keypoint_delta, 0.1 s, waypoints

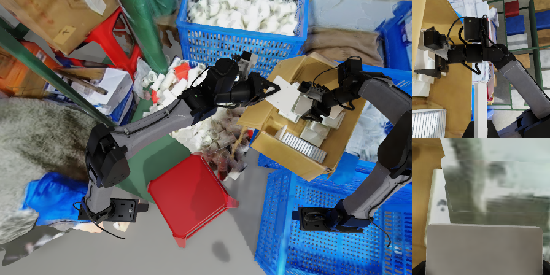R 391 757 368, -37 92 13, 42 3 91, 91. L 186 522 313, 97 19 17, 21 -97 -13, 9. Camera 803, -2 95 31, 100 2 0

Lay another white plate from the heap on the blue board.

R500499499509501518492500481 L500501500498509501502491499
